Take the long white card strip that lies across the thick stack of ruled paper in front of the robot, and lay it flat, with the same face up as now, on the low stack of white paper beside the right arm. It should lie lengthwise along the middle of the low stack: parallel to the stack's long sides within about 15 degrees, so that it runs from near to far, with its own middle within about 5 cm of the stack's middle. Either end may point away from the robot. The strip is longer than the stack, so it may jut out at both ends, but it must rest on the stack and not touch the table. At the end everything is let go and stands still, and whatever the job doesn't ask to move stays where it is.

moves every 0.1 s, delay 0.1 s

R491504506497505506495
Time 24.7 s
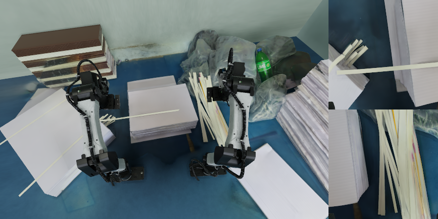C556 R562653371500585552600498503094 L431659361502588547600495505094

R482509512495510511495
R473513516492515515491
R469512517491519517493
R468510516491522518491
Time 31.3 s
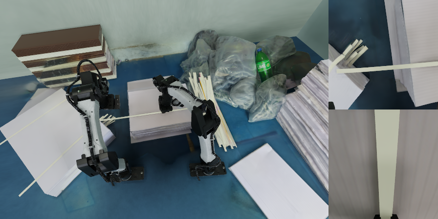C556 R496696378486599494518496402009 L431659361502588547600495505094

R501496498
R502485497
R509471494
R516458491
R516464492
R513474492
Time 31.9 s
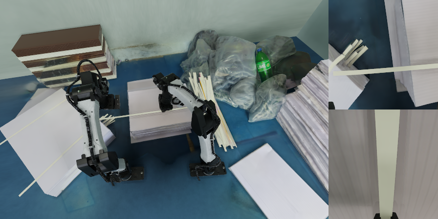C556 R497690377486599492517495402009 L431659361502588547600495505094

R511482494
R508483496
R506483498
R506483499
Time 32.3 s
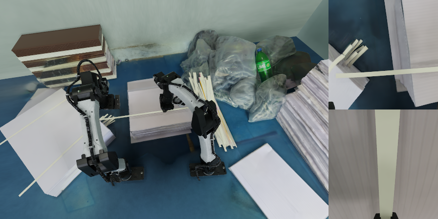C556 R498689376488599490517492402009 L431659361502588547600495505094

R505484499503499501500
R504487499
R502491499
R501497500
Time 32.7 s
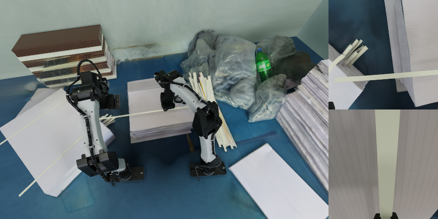C556 R499685376486599492518495402009 L431659361502588547600495505094

hold
R500502502
R500502501
R499502501
R499502501
R499502501
R499502501
R500502501
R500502501
R514502504500502500500
R529502506500504500500
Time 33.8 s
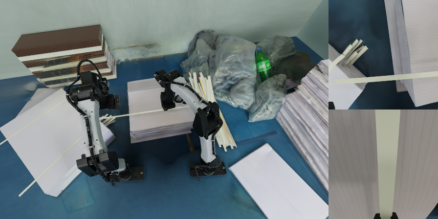C556 R500684376486599492518495402009 L431659361502588547600495505094

R540502507500505500500
R543499505501505501500
R541497504502504501500
R538498503502503501500
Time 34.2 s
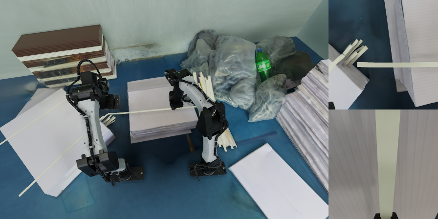C556 R515685378487599492509493401009 L431659361502588547600495505094

R539500502502503501500
R541501500502503501500
R540501499502503501500
R540499499502504502500
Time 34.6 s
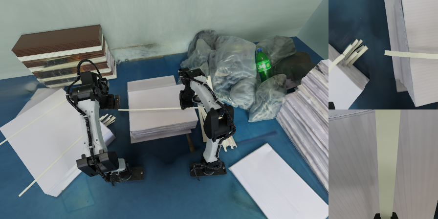C556 R529685378487599492502492400009 L431659361502588547600495505094

R539500498502504502500
R538501496502504501500
R538502493502504501500
R539501492502503501500
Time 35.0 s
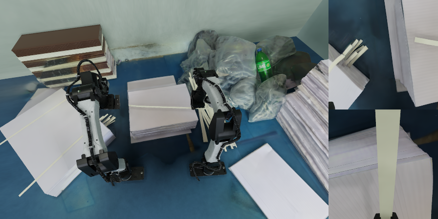C556 R544684377486599494494493400009 L431659361502588547600495505094

R539501492502504501500
R539501491502504501500
R538502488501504501500
R536502487501504501500
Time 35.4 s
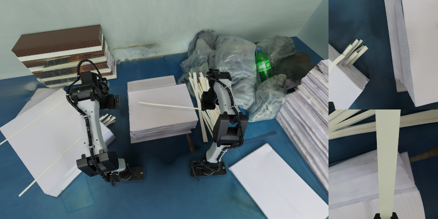C556 R558684374486599497486495401009 L431659361502588547600495505094

R536502485501504501500
R536502483501504501500
R535502482500504501500
R535502481500505501500
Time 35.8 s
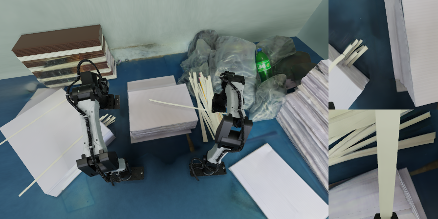C556 R573684371486599500477497403009 L431659361502588547600495505094

R534502479500505501500
R533502477499505502500
R532502476499505502500
R532502475499505502500
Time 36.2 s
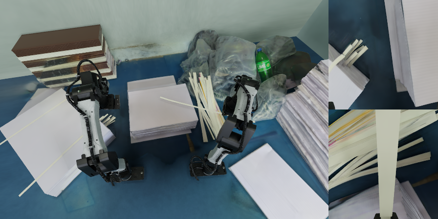C556 R586684365486599502467498406009 L431659361502588547600495505094

R530502476500504502500
R530502475500504502500
R529502475500504502500
R528502476500505502500
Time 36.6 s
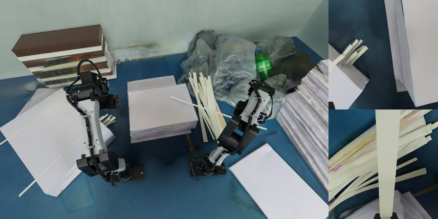C556 R599684357487599504459499409009 L431659361502588547600495505094

R529502477500505502500
R530502477500505502500
R531502478500504502500
R531503478500504502500
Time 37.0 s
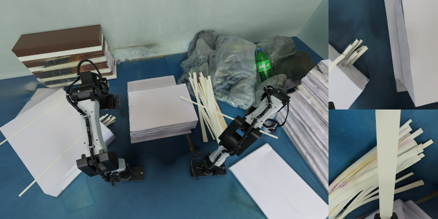C556 R611683349488599507450500414009 L431659361502588547600495505094

R531504477500504502500
R530504477501504502500
R530504475501504502500
R530505474501504503500
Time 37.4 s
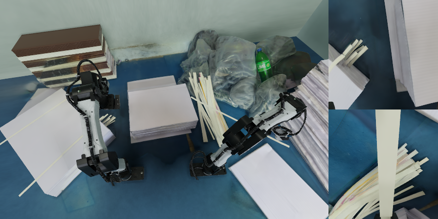C556 R622684340490599509443501418009 L431659361502588547600495505094

R529506475500504503500
R528509474500504503500
R526510473500504503500
R525511472500504503500
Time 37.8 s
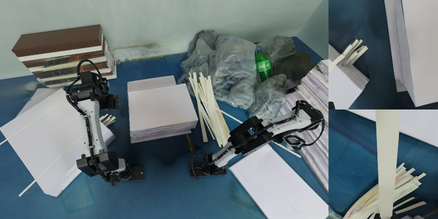C556 R632685330490599510436501423009 L431659361502588547600495505094

R526512471500504503500
R526514470500503503500
R524514470500503503500
R523516469500503503500
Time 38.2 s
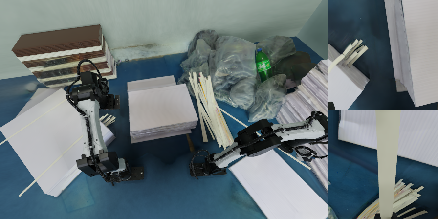C556 R641688319490599511431501428009 L431659361502588547600495505094

R523517468500503502500
R522518468500503502500
R522519467499503502500
R523520466499503502500
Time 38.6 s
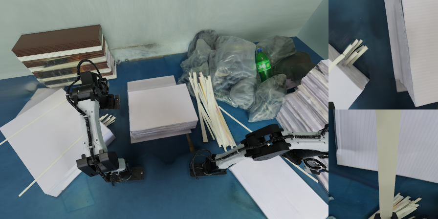C556 R647691308489599512426500432009 L431659361502588547600495505094

R523521466499503501500
R521523464498503501500
R521524462498503501500
R522524462498503501500
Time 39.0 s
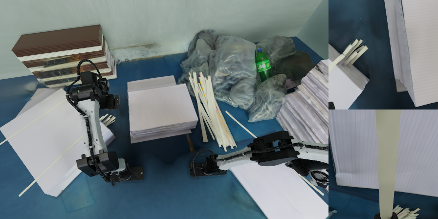C556 R653696297488598513422499437009 L431659361502588547600495505094

R522525461498503500500
R519527460497502500500
R517527461497502500500
R517528460497502500500
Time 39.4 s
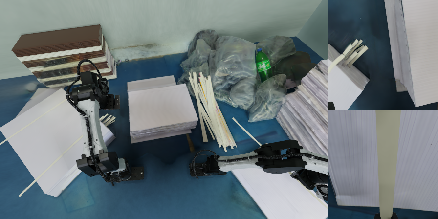C556 R658702285488598514419498441009 L431659361502588547600495505094

R517530459497502500500
R516531460498502501500
R514533460498502501500
R512534461498502501500
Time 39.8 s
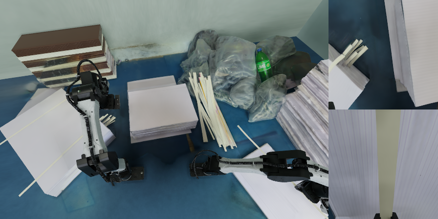C556 R662709273488598514416498445009 L431659361502588547600495505094

R510534462498502501500
R509534466
R508533471497500500500
R506530477497500501500
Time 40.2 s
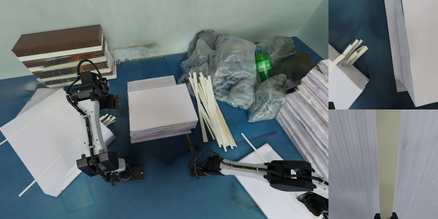C556 R663716263488598514414497448009 L431659361502588547600495505094

R507527481
R507524483
R505522485
R503521486
